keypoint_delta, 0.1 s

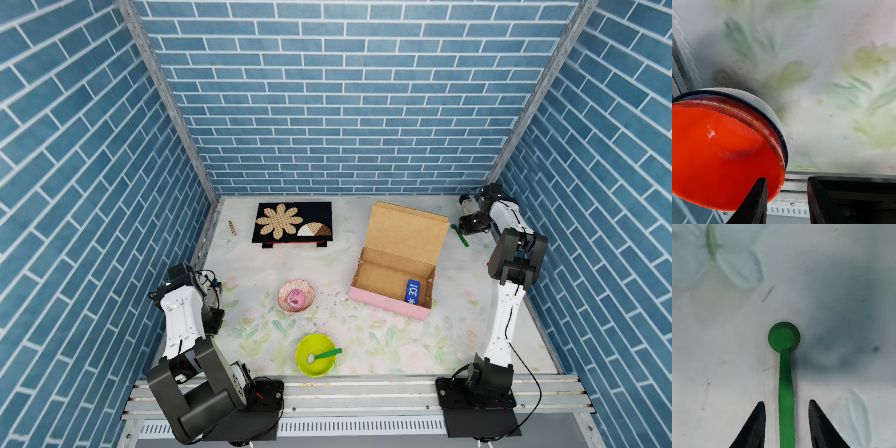R 503 852 686, -8 93 35, 97 -1 25, 31. L -347 797 272, -12 99 -4, 99 12 -7, 30. Camera 889, 1 77 64, 100 -1 0

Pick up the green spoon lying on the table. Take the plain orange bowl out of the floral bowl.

R499526506497493512488496509 L500511498491501505500500503
